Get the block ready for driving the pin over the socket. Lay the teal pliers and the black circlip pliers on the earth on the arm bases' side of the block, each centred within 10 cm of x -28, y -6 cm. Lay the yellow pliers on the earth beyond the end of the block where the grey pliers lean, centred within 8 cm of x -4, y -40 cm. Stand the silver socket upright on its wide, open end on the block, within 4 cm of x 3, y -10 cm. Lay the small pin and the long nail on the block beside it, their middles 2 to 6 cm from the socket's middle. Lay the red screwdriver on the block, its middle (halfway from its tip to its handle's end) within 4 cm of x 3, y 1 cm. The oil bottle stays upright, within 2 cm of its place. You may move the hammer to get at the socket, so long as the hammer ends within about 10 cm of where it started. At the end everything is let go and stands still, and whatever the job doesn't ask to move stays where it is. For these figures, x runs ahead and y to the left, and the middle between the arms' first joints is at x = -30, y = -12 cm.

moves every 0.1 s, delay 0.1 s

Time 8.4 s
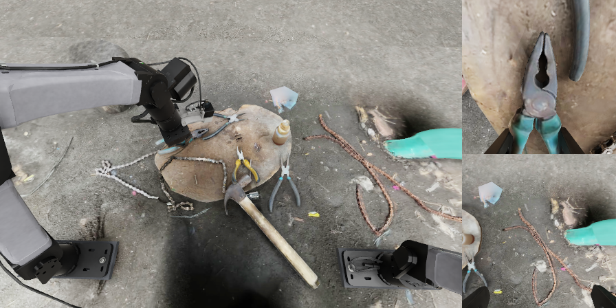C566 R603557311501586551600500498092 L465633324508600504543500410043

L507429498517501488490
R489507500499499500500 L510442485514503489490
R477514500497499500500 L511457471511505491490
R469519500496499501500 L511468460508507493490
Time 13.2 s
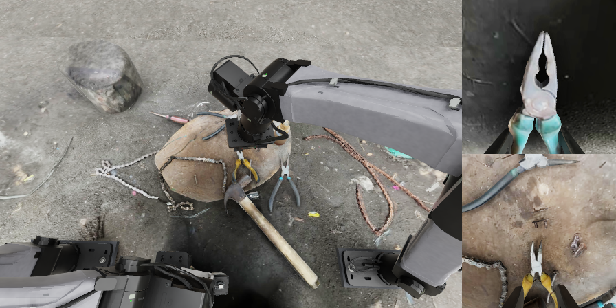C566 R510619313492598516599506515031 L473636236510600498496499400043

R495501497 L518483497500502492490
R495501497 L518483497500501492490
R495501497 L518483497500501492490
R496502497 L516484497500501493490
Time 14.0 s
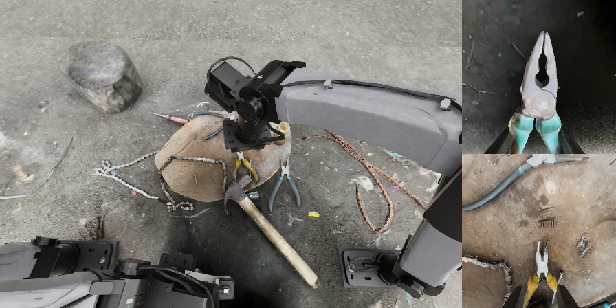C566 R508620313491598515599507515031 L477632235515599498495498400043

L502498501
hold
hold
hold
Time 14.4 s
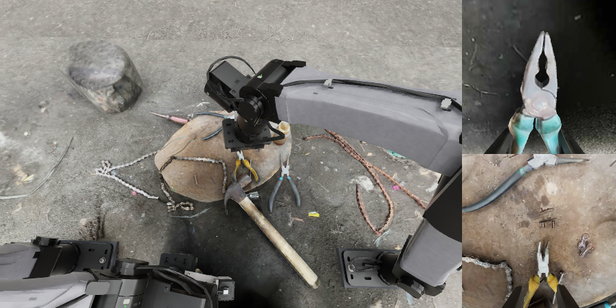C566 R508619313491598515599507515031 L477632235516599498494499400043

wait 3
R502511498498500498500 L500507500501499503490
R502521498497500497500 L499514500501499505490
R502529497496500495500 L499519500501499508490
R501531497496500495500 L495526501502499510490
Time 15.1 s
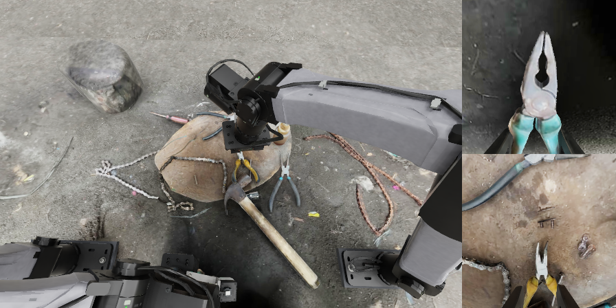C566 R508622313493599513599505515031 L479632235517599498494499400043

R500527498497500496500 L494525501501499510490
R499521500498500497500 L493521501501499509490
R498515502 L495515501501499506517
R497511503500500500500 L494512500501499505517
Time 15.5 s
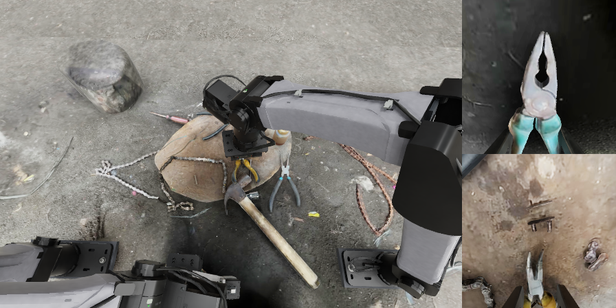C566 R509631311499600508599500515031 L479636235511599499494500400043

R496507504 L493504501500499502515
R496506504501500501500 L491497501500499500500
R496505503 L490489501499499497500
R496503503 L489484502499499495500
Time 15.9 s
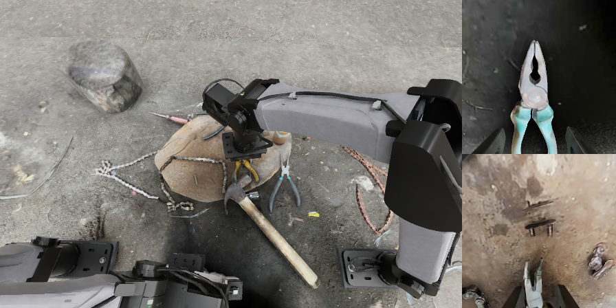C566 R510633311500600507599499515031 L481634235514599498493499400058

R497502503 L486488502499499497500
R497502503 L482497503500499500500
R497502503 L480508503500499504500
R497502503 L479510503501499506500
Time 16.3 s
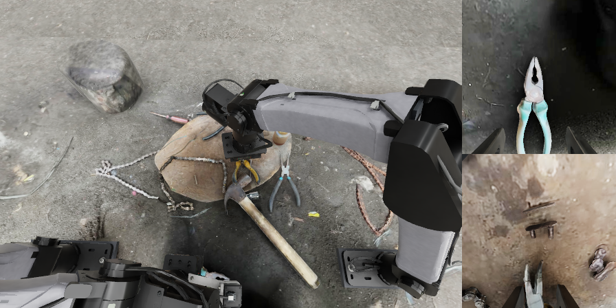C566 R509634311500600507599499515031 L483625234527596496493498400058

R498502502 L480510503501499506500
L481508503501499506500
L480506503501499506500
L479507503501499507500
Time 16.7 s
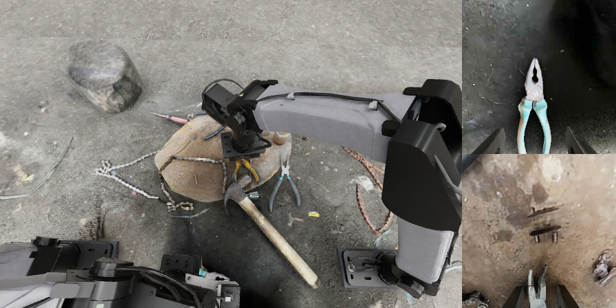C566 R508634312499600508599500515031 L483623234529595496493498400058

L479507503501499508500
L479510503501499509500
L479512503501499509500
L481513502501499508500
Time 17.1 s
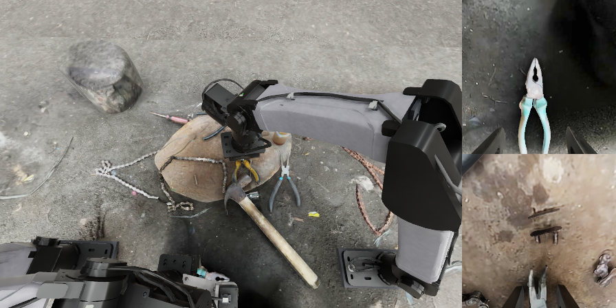C566 R508634312499600508599500515031 L483621234530595496493498400058

L481512502501499508500
L481513502501499508500
L481513502501499508500
L483513502501499508500
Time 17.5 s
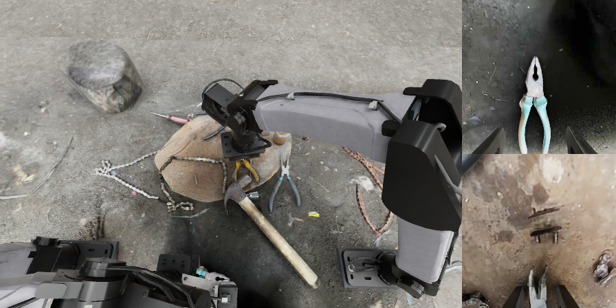C566 R508634312499600508599500515031 L482621235530595496493498400058

L485511502501499507500
L490508501500499505500
L494506500500500503500
L497504500
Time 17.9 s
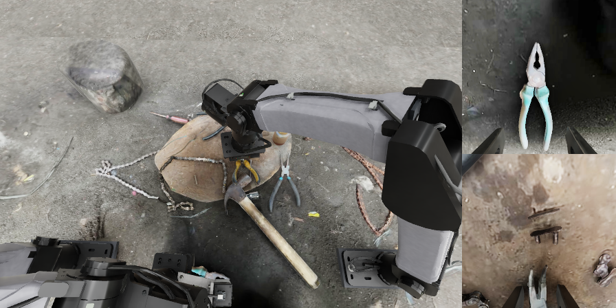C566 R508634312499600508599500515031 L479623235525597497494499400058

L499503499
L500502499
hold
hold
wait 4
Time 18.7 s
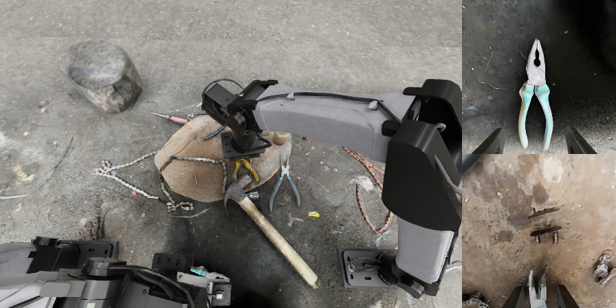C566 R508634312499600508599500515031 L478624235524597497494499400058

hold
hold
hold
R500500500500500500470
R500499500500500500470
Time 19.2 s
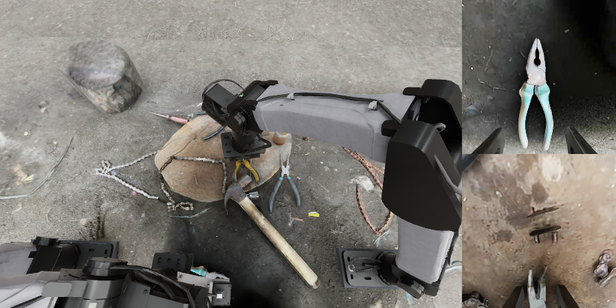C566 R509634312499600508599500515023 L478624235524597497494499400058

R500499500500500500486
R500499500500500500486
R500499500500500500486
R500494500 L502485505499499495500
R500488500501500502490 L503471509499499490500
R500487500 L503468509499499489500
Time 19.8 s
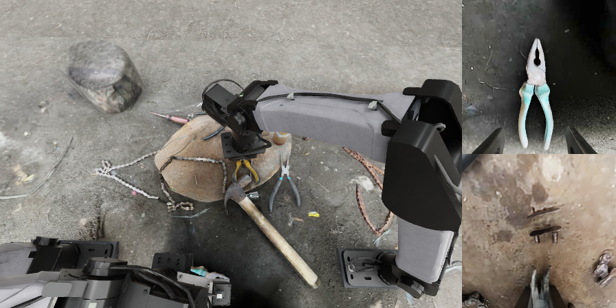C566 R509634312499600508599500515015 L478623235525597497494499400058

R500477500503500504490 L505470522500498490500
R500468500505500506490 L505481535501498495500
R499458501506500507490 L507486544502497498500
R500446503509500511490 L509486544501499499500
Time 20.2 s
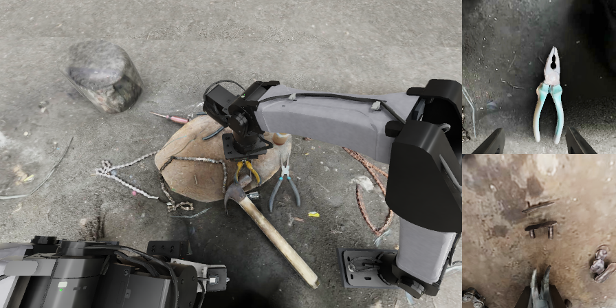C566 R510633311499600508599500515015 L478618243531595499499499400058

R502439503511501514490 L513486542501500498500
R506438501512500515490 L516487542500501499500
R517449501512501513490 L515488542500501499500
R527461500510501511490 L515488541500501499500
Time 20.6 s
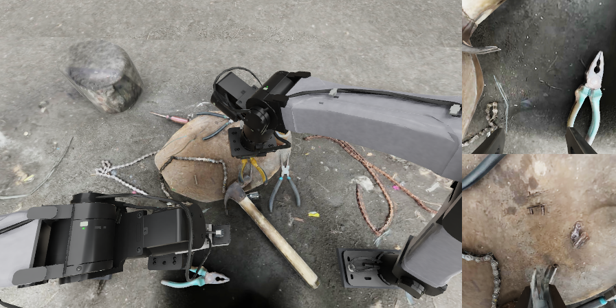C566 R512621309491598515599507515015 L480617258528596503505501400058

R536472498509501508490 L514488541500501499500
R526477505508501507490 L512488528500503498500
R525478506509500508490 L512489529499502498500
R527479506510499508490 L512489532499502498500
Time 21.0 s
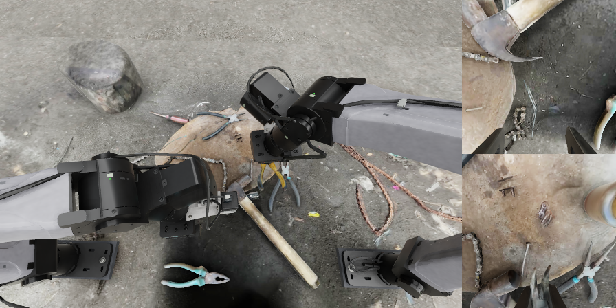C566 R523617305488598518599510514015 L482617270525597504508502400058

R537481503510499507490 L514489542499500498500
R526479506510499507490 L512489533499500497500
R524479511511499508490 L511489531499501497500
R526482513512498508490 L511490533499501497500
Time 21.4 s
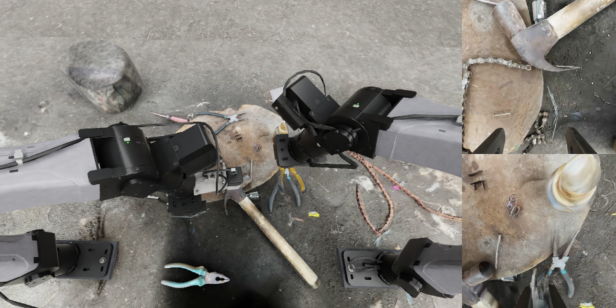C566 R534616303487597522599511513015 L484617281524597505512502401058

R537484513513499507490 L514490541499500497500
R525482513512499507490 L511490533500500496500
R522481517513498506490 L510490532500501496500
R524482521514497505490 L510490534500501496500
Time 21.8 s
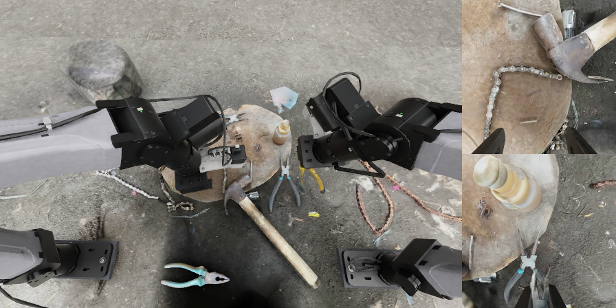C566 R546616304486595528599511511015 L486617291523597505515502401058

R535484523515498504490 L514490543500499496500
R525483520514498504490 L510491535500499496500
R522488521513497502490 L510491534500500496500
R523494522511496501490 L510491535500500496500
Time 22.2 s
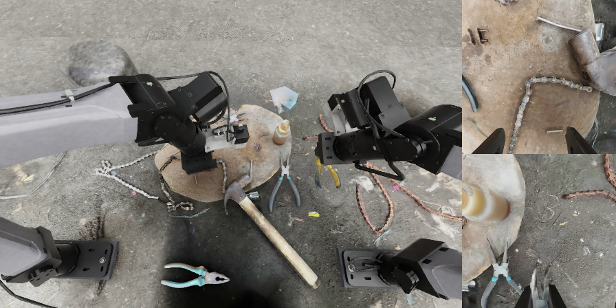C566 R557616307487593535599510510015 L488617302524597507518502402058

R532499524510498499490 L512490545500499496500
R525510521506498499490 L511491549501498495500
R513519518502496498490 L510492548501498495500
R505529515498496498490 L509492545501499495500
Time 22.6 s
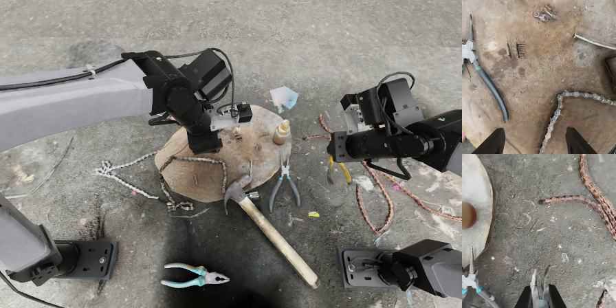C566 R567620310491593536599506509015 L491617316525596509522503402058

R502520513499497499490 L508492531500500496500
R500517512499498500490 L507493531501500496500
R498514513499498500490 L507494530501500496500
R499517513497499500490 L508494534502500495500
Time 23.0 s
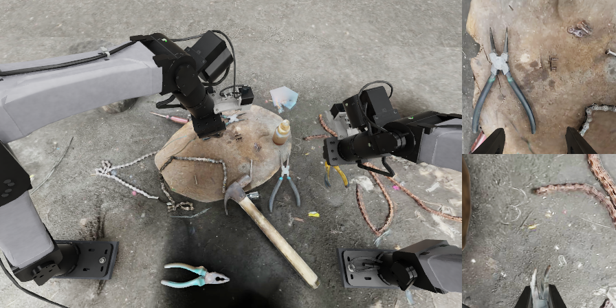C566 R568631310494596527599503511015 L492617326526596511524504403058

R499514513497499500490 L506495533502499495500
R497504516 L505494524501500495500
R496498520503500502490 L505497518500500496500
R496497520503500502490 L505500514500501497500
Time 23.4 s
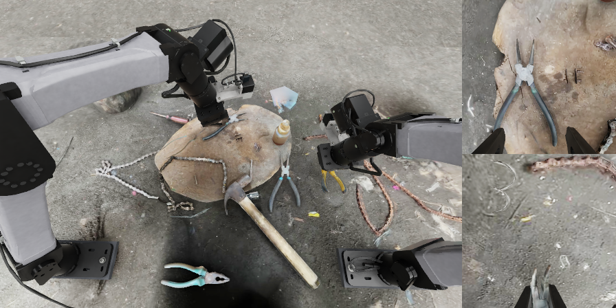C566 R569639308497598517599501511015 L494617334527595513527506404058

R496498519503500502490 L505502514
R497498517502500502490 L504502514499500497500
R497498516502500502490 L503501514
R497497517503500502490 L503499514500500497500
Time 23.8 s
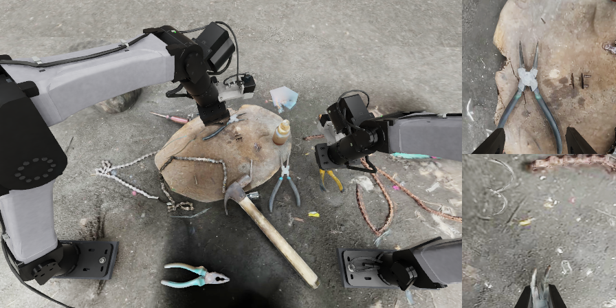C566 R569641309498599515599500511015 L494620336527596512527505404058

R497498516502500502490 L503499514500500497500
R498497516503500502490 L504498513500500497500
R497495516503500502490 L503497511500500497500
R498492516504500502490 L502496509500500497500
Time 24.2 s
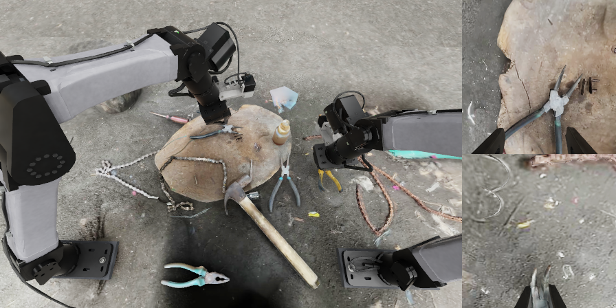C566 R569644309499599512599500511015 L495622338526596512528505404058

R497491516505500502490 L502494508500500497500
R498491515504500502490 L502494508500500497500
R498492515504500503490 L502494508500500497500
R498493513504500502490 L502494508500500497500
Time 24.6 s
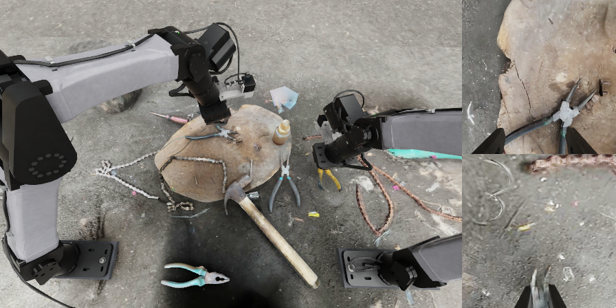C566 R568643310499599513599500511015 L495622338526596512528504404058

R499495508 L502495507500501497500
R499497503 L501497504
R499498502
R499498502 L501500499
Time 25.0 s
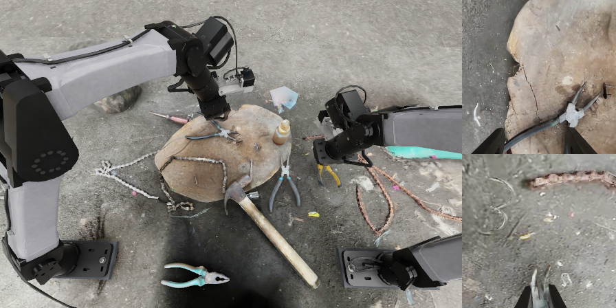C566 R568642313498599515599500511015 L495620340529595513529504404058

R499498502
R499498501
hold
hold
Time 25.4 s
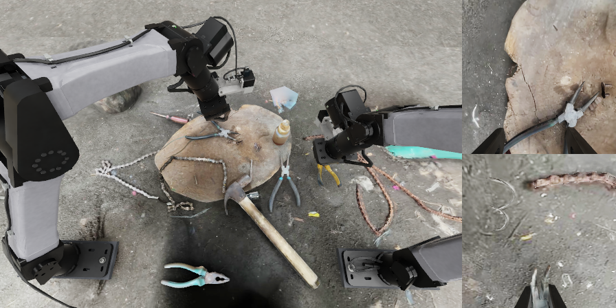C566 R568642313498599516599501511015 L495621340529595512527503404058

hold
R500506500498500500490 L498501497501505500510
R500513500496500499490 L496503494501510501510
R500518500494500498490 L494504491501515501505
R501523498492500498490 L491506489501517502500
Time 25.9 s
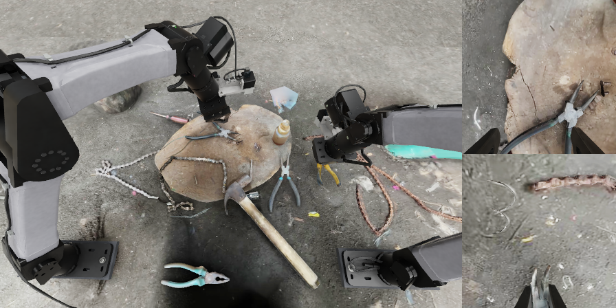C566 R568643314497599515599501511015 L495621340529595511522504403068

R502520496493500498490 L489506488501518502500
R502516496494500498490 L489503488501518501500
R501511496496500498517 L489500489501517500500
R501509496496500499517 L490498489501517500500
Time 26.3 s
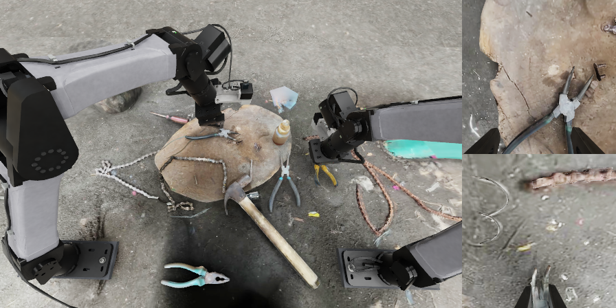C566 R568647314499599510599500511016 L493624337529596506505504400068

R502500495499500500514 L491496489501517500500
R502493495501500500500 L492494489501517500500
R502480494506500502500 L490495487501516501500
R502467494511500503500 L489497486500515501500
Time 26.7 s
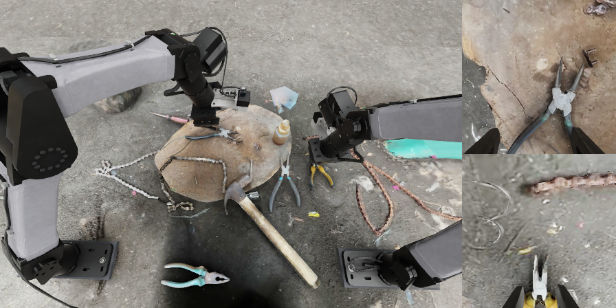C566 R567646315498599511599501511031 L492625336529596502489506401068

R503464493510500503500 L488498486499514501500
R503470493506500502500 L489496487499513501500
R504488490 L490502488498511502500
R505500485496500499500 L490508488497509503500
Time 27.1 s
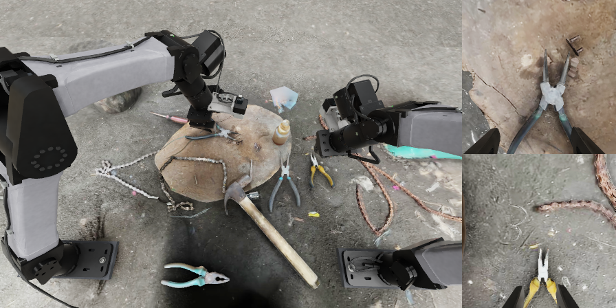C566 R567633317494596527599504511031 L490627334528596499476506403068

R505505485495500498500 L491511489496507503500
R504505486495500498500 L491515490495504503500
R504504487496500498500 L492518490494502504500
R504504487496500498500 L492518491494501504500
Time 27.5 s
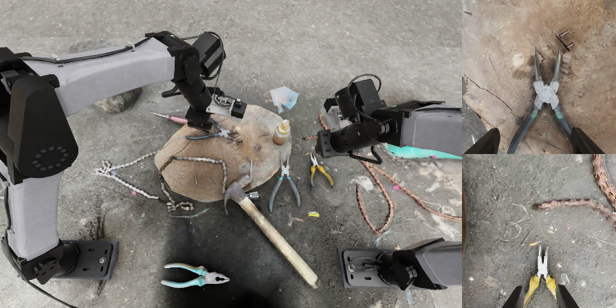C566 R567633317494596526599503511031 L490628334527596497469506405068

R504504488496500499500 L493515491495500503500
R503503491497500499500 L494511493496500502500
R502503494 L495510494496500502500
R501501497 L495511494496500502500
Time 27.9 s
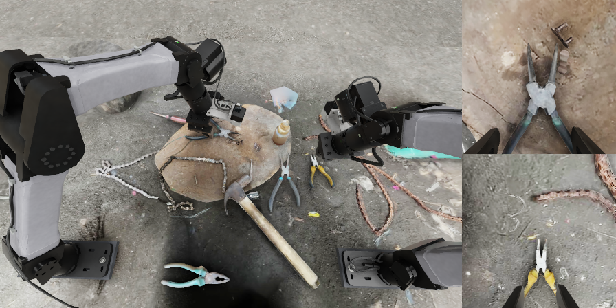C566 R568634314494597523599503511031 L489631333525597494468503405068

L495512494496500502500
L495508495497500502500
L496505495497500501500
L496504496
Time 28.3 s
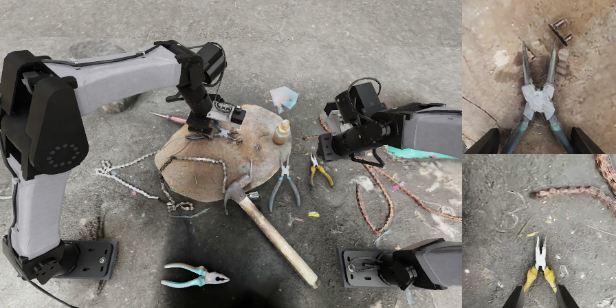C566 R568634314495597523599503511031 L489633332524597493468501405068

L496504496
L496504496
L496503496
L496503496
L496503496
L497503496
L497503496
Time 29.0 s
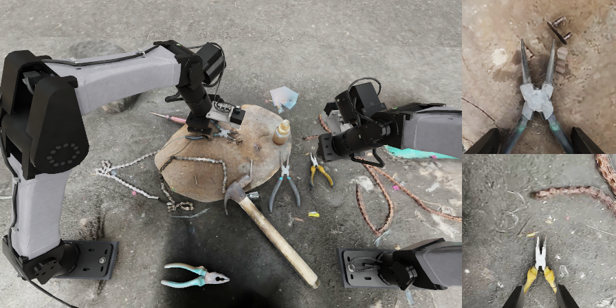C566 R568634314495597523599503511031 L489634332524597492468500405068

L498503497
L498503497
L498502497
L498502498
L498502498
L498502498
L499502498
L499502498
L499502498
L499502498
L499502498
L499502498
L499502498500499501460
L499502498500499501460
